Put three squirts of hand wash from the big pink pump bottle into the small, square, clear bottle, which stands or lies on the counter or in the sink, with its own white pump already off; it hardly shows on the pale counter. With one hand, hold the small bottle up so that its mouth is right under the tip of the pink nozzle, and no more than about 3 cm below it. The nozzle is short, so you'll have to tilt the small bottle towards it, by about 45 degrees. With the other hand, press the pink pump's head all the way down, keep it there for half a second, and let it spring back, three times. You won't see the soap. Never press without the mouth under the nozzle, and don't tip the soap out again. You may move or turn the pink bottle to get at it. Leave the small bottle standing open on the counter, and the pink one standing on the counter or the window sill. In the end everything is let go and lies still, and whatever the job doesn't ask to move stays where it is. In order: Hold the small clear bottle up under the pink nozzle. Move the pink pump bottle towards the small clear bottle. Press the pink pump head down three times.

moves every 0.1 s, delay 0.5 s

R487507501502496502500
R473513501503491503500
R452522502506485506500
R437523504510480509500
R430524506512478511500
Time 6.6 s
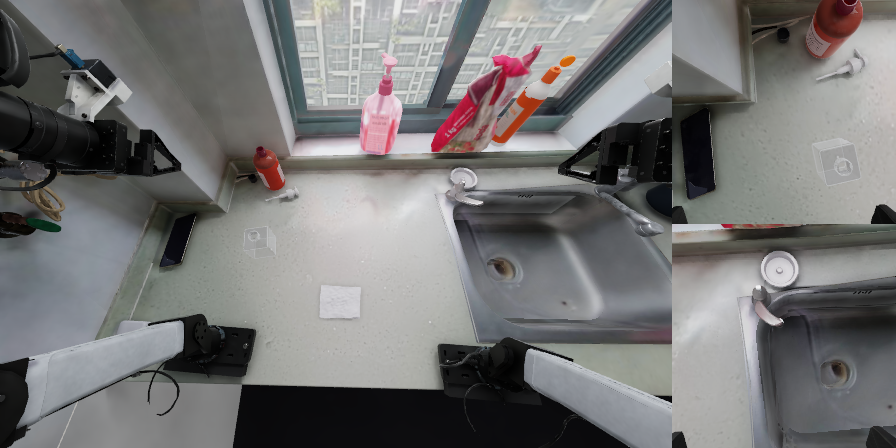C563 R595565303508587549599498488095 L420565311507589545600496493095

R428523510514478512500
R427522513515478513500
R426521514515478513500
R426519514515478514500
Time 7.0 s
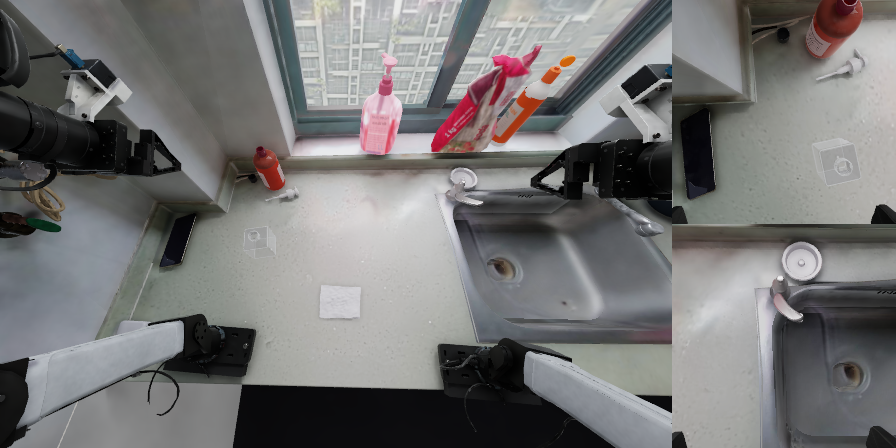C563 R588571303503587549600499496095 L420565311507589545600496493095

R425517515516478514500
R425517514516478515500
R424516514516478516500
R423516515515478516500
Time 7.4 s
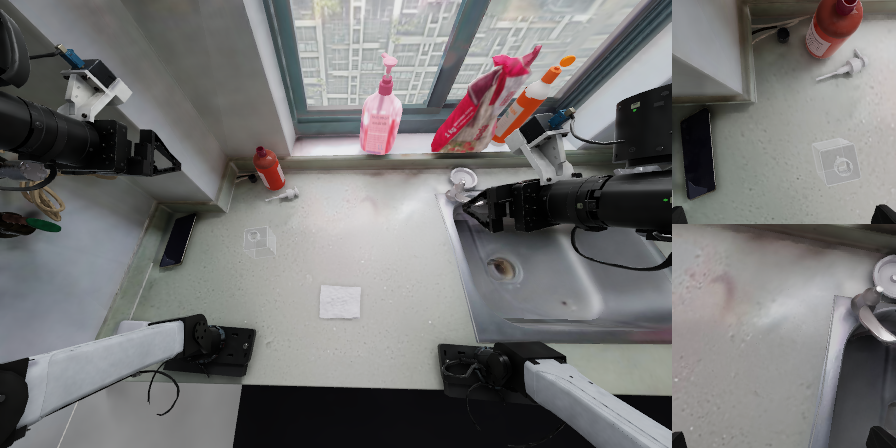C563 R565583302482583552597508522095 L420565311507589545600496493095

R421516514515477516500
R420515513515477517500
R420513512516476517500
R420512511516476518500
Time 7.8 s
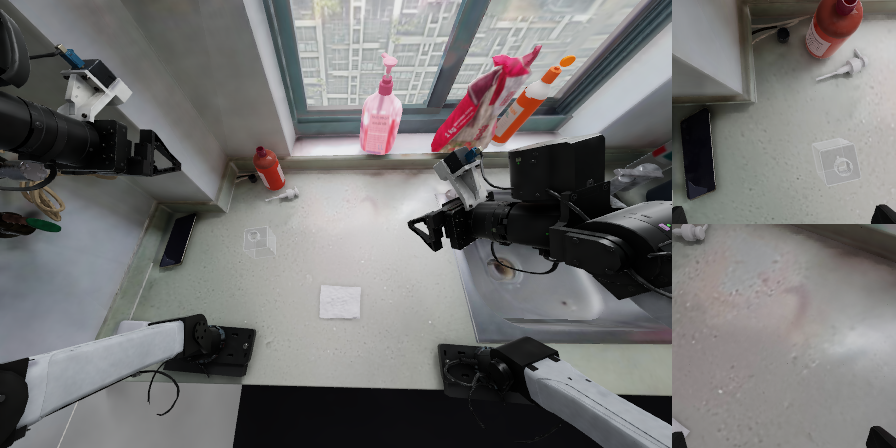C563 R540597302458575551586514549095 L420565311507589545600496493095

R419510510517475518500
R419510508517474518500
R419509506517473518500
R421502508518474519500
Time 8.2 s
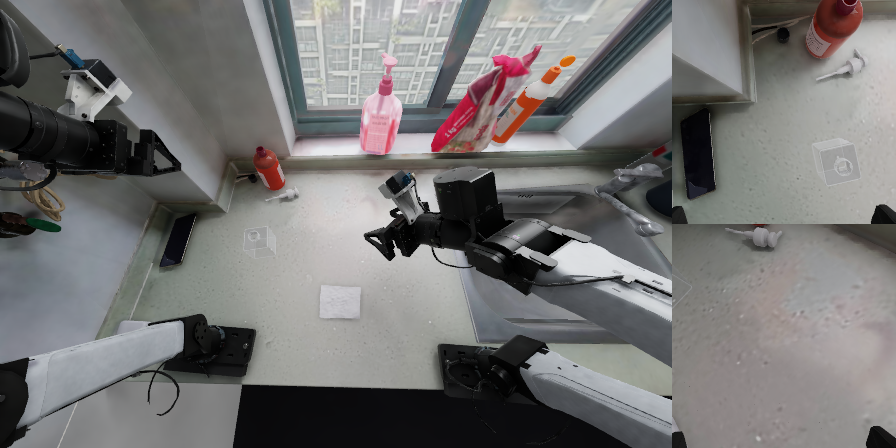C563 R517610304440567544570518569095 L420565311507589545600496493095

R423496508518475519500
R433494505517477518500
R442495502514479515500
R456496499511483512500
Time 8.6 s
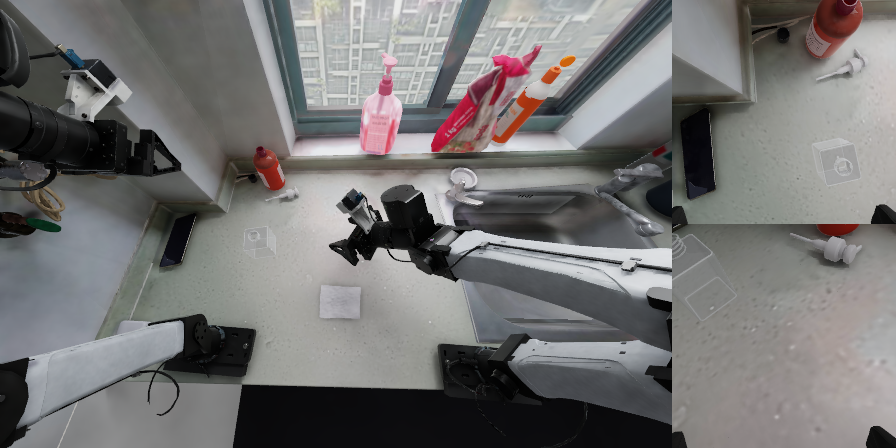C563 R494623304425558531550521584095 L420565311507589545600496493095

R464497498509485510500
R477495496507489507500
R485494496505492505500
R491494495503495504500
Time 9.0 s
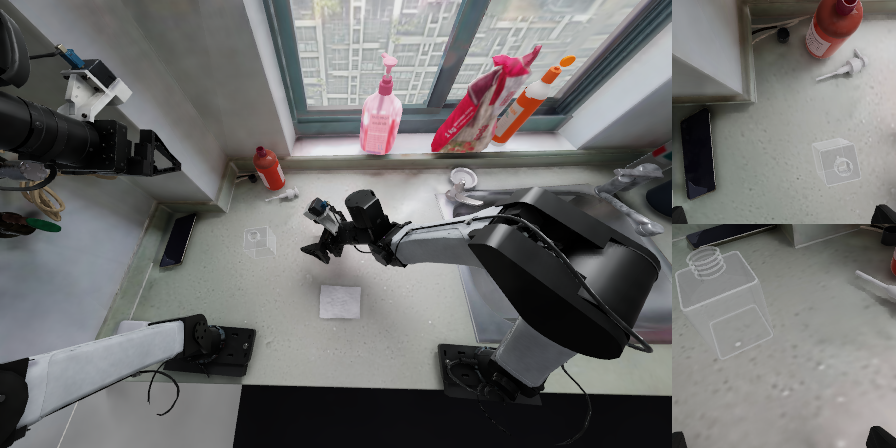C563 R475629306414546520531517594095 L420565311507589545600496493095

R492494496503496504500
R492495497502496503500
R493497496502496503500
R494498497501497502500
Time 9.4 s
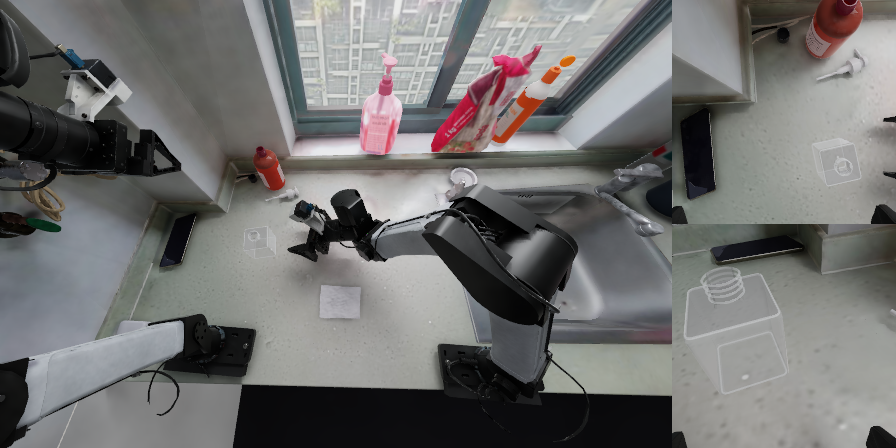C563 R464631307408537512517511598095 L420565311507589545600496493095

R497499498
R498499499
hold
hold
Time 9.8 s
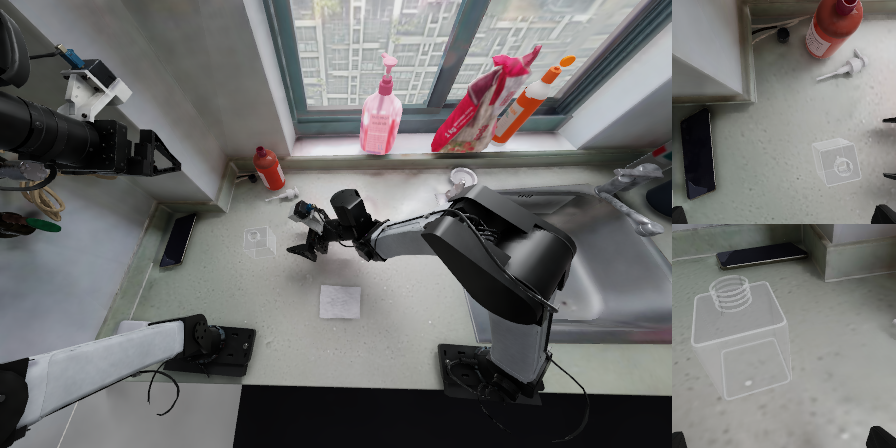C563 R463629307407535511515510598095 L420565311507589545600496493095

hold
hold
hold
R493499498501495501500
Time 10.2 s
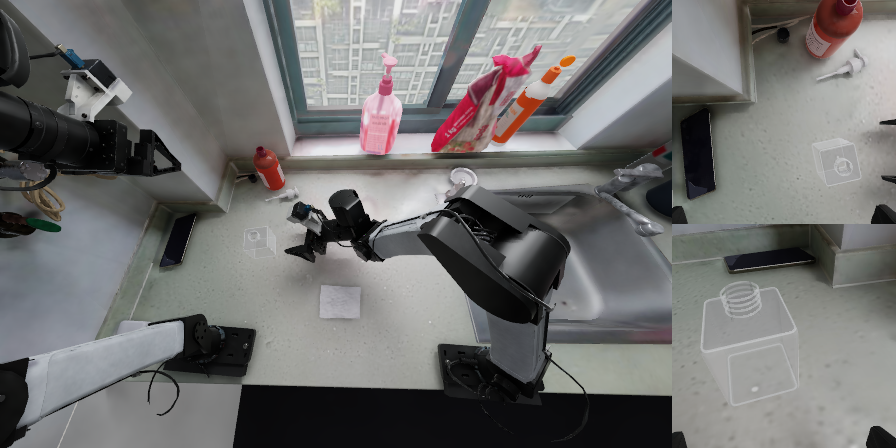C563 R462629306406534509513509599095 L420565311507589545600496493095

R486497496503490503500
R474496493505483505500
R468499488505479505500
R467507486503481503500
R469516484501486501500
R477520485499492499500
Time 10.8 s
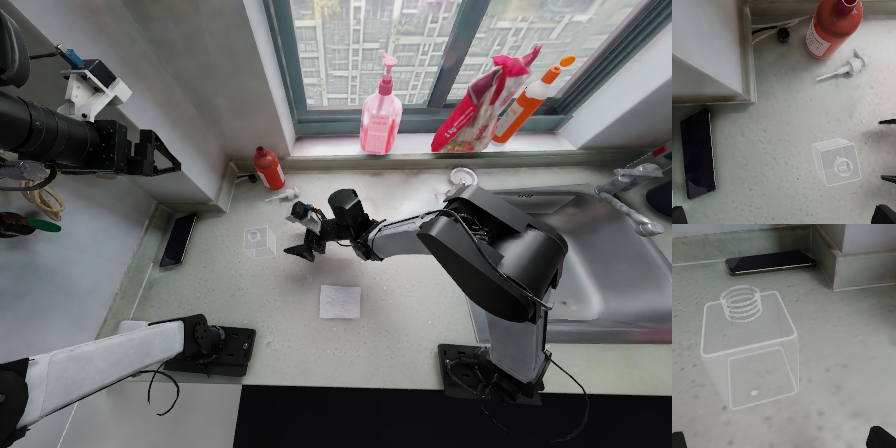C563 R461628306406532508511508599095 L420565311507589545600496493095

R483520489498496498500
R492513494498499497500
R498506500
R501502502
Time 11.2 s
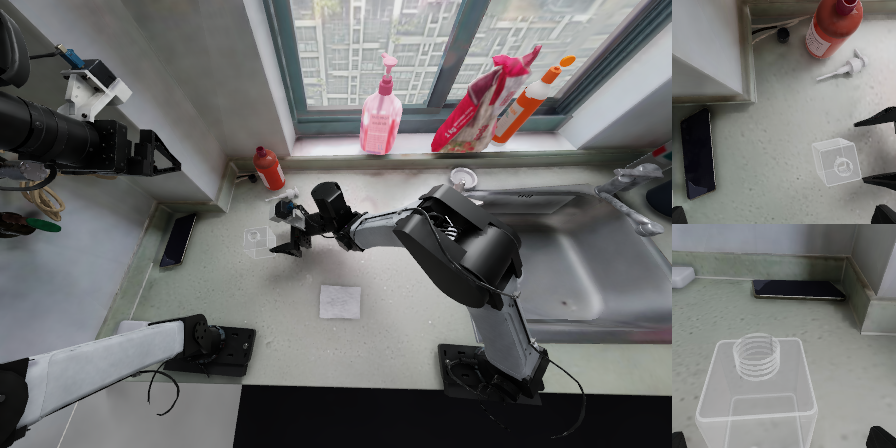C563 R450627305403525493493500600095 L420565311507589545600496493095

R502502503
R502502503498501498460
R502502503498501498460
R502502503499501499477
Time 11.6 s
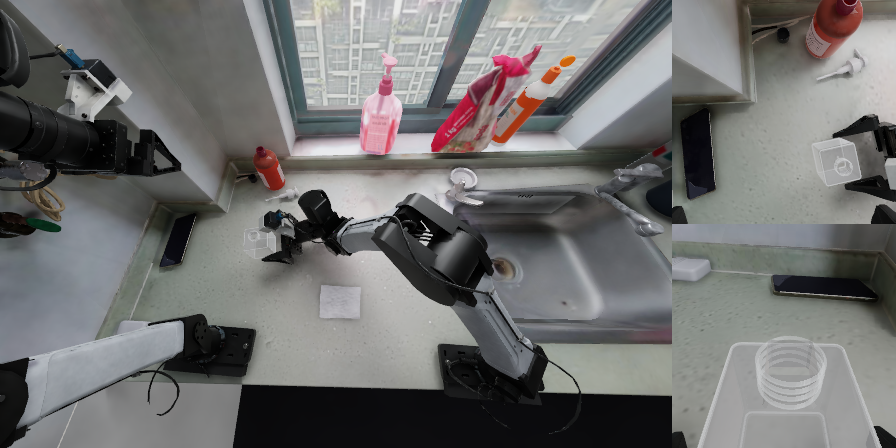C563 R444632301404525487487500599095 L420565311507589545600496493095

R502502503499501499491
R502501502499501499491
R501501501499501499491
hold
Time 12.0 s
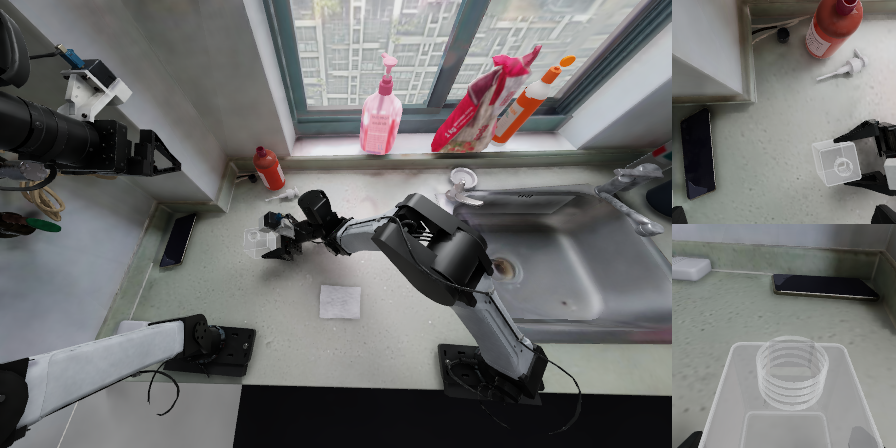C563 R444632301404525487487501599069 L420565311507589545600496493095

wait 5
R502491501 L500500500500500500476
R503481501 L500500500500500500476
R519473503503504498490 L512501506504500500487
R535466506507506498490 L524503512507501499500
R550463510512508498490 L542504521512501498500
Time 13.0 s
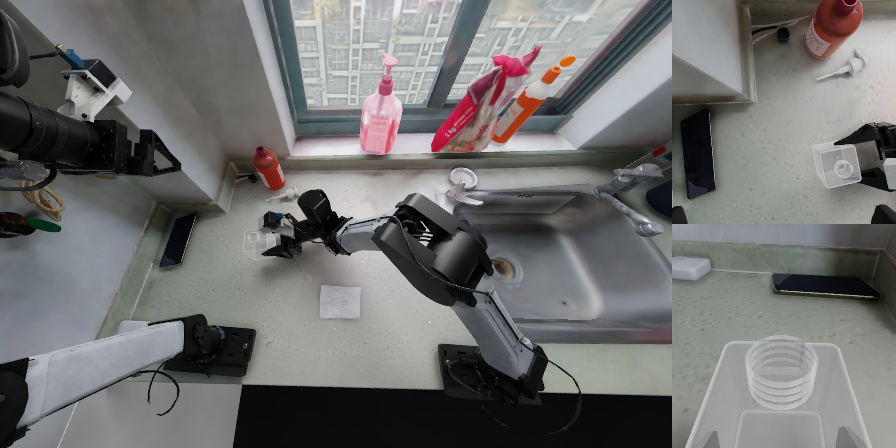C563 R444632301404526487487501599062 L420565311507589545600496493095

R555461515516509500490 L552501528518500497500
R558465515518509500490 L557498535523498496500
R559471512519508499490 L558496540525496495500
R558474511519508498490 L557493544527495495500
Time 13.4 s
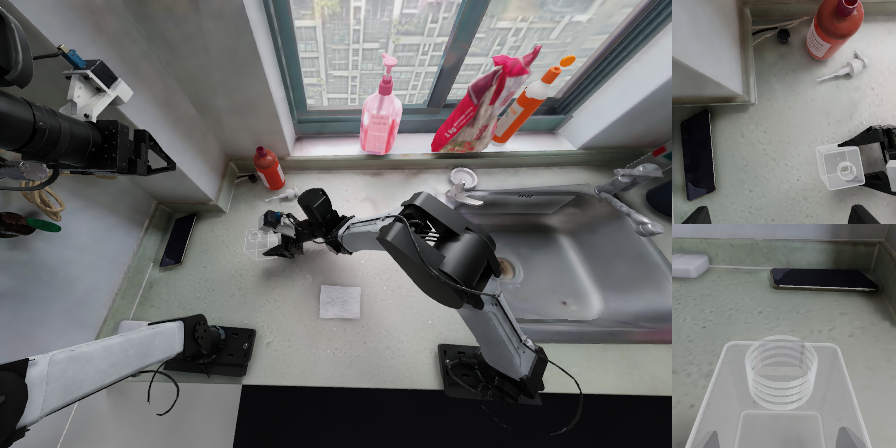C563 R447631300405530488489504599062 L421566312507589545600496492071

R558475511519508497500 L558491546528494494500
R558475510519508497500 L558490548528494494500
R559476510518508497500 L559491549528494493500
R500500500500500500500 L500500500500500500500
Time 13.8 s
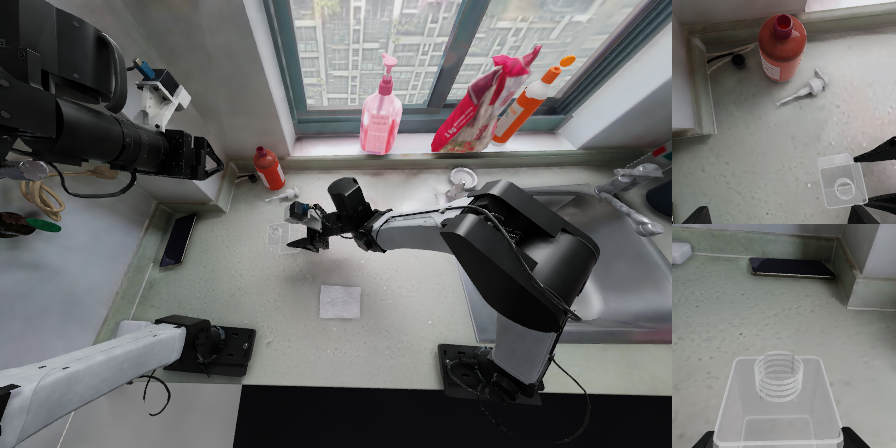C563 R466623305406535503501495600058 L440571317513584554599496483071

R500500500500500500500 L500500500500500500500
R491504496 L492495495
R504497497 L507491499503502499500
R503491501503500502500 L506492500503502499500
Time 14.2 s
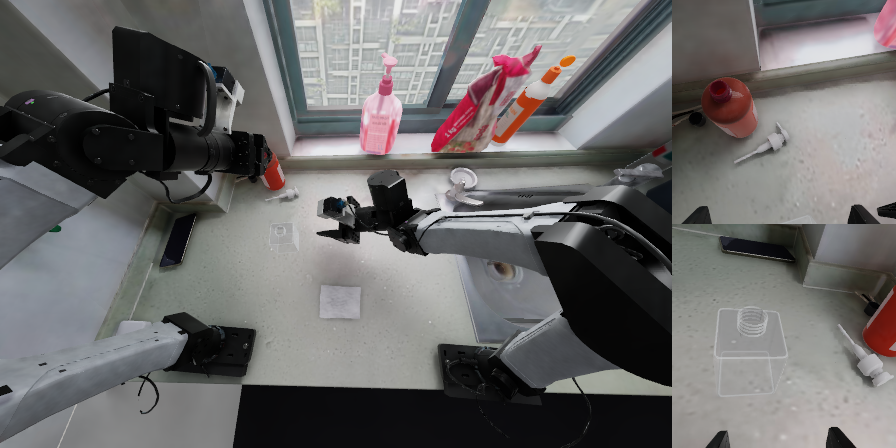C563 R486617309410539519512480597052 L461575327516570570598497480071

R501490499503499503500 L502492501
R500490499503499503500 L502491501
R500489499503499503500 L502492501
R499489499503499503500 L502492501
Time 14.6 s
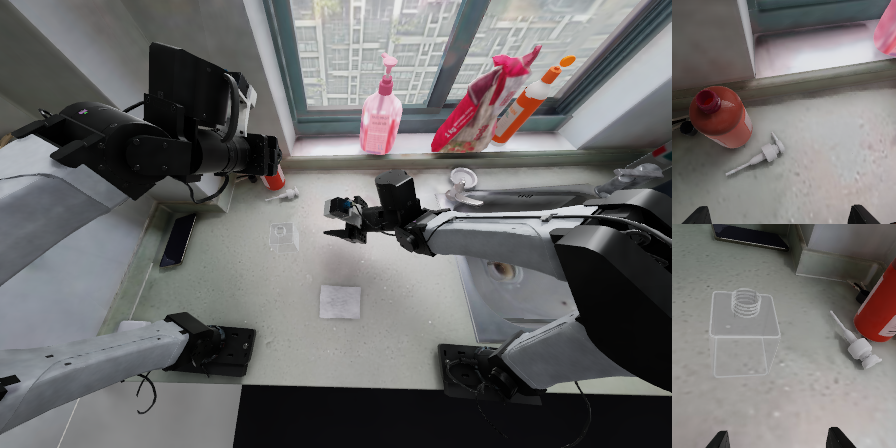C563 R488618310411541520513480597052 L462577328515570570598498481071

R499490500503499503500 L502492501
R498494500502499502500 L502493500
R499498499 L501494500
L500494500
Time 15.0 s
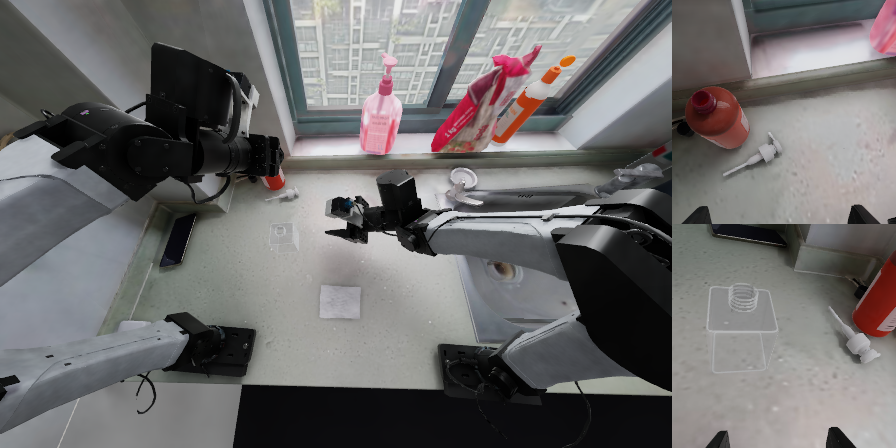C563 R489619310411542521513480597052 L463577328516570570598497480071

L500496501
L500497501
hold
hold
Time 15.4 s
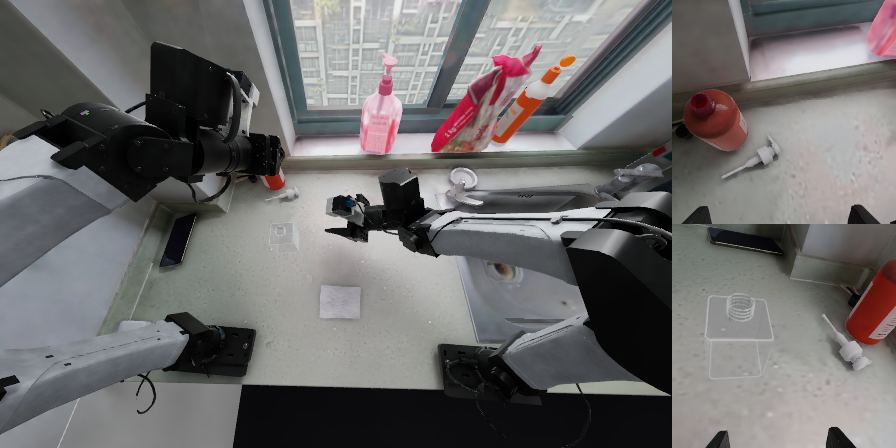C563 R489616310411539522514478597052 L463577328516569571598497480071

hold
hold
hold
R491504498496496503540
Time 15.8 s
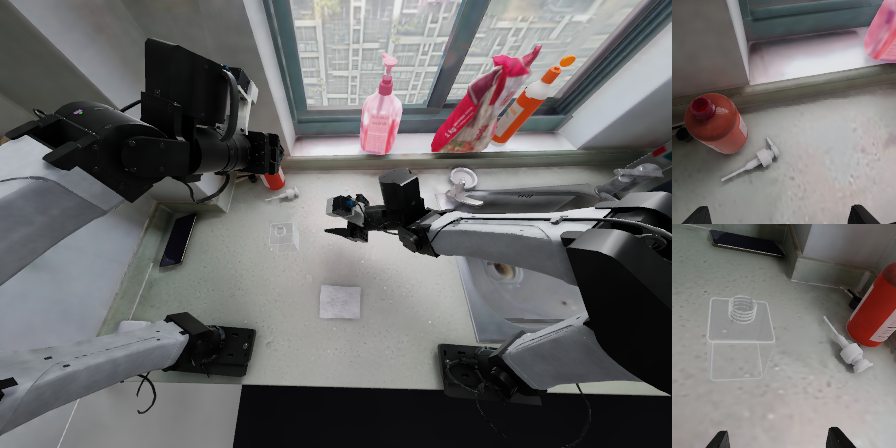C563 R489616310410539521513478597052 L463575328517568571598497480071

R483506496493493506540
R468513493487488511523
R456518493483485514500
R447520491484486513500
R445518490488488512500
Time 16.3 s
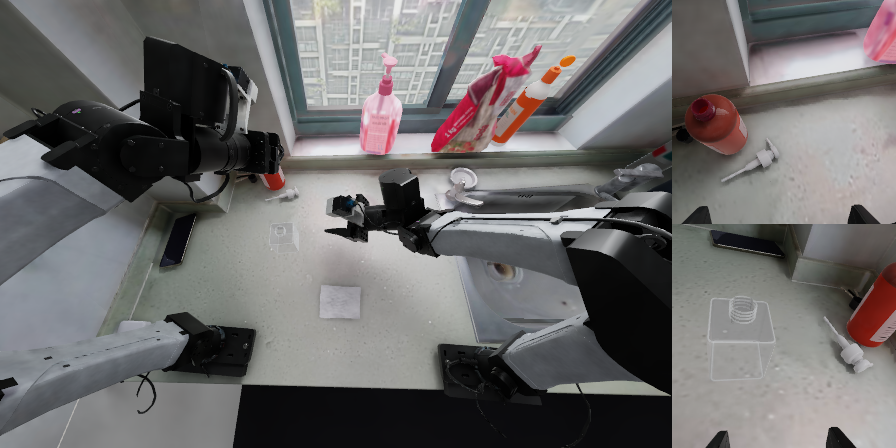C563 R489616310410539521513478597052 L463575328517568571598497480071

R451514493493493509500
R457514496497497506500
R467513500498500504500
R473514502
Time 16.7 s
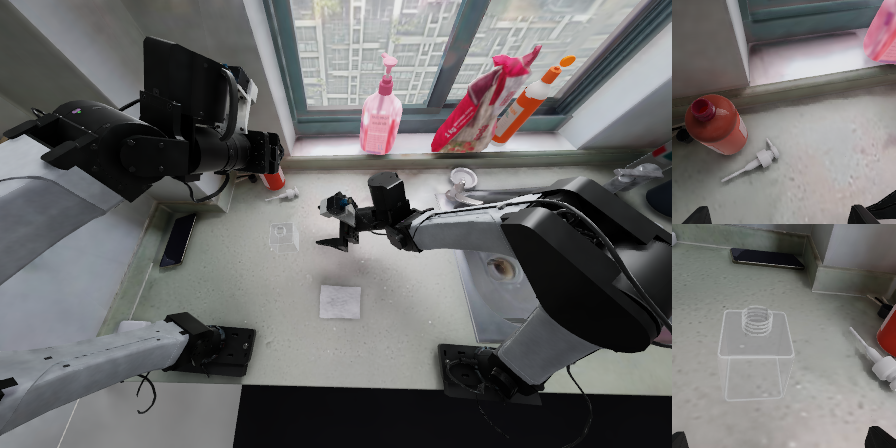C563 R481622308406533508505491599093 L463575328517568572598497479071

R483511505
R490509506
R494507506
R494507506
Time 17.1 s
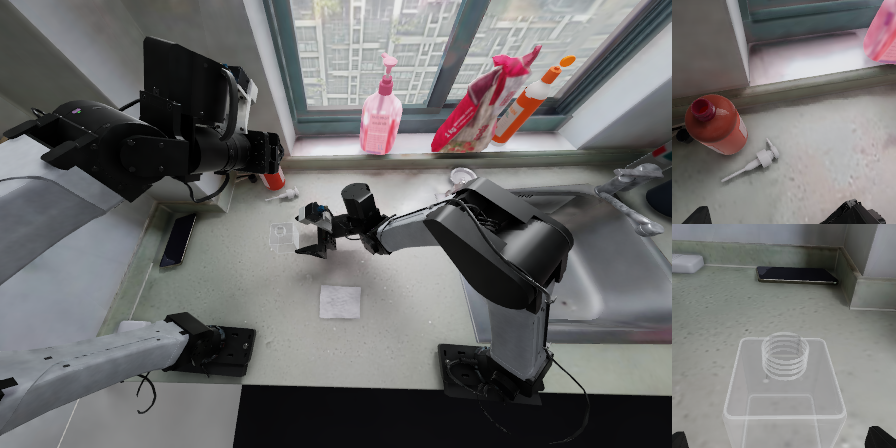C563 R466627304403525496496499600093 L463575328517568572598497479071

R494507506500502499460
R496507504500502499460
R498505501500501499478
R499505500499501499491
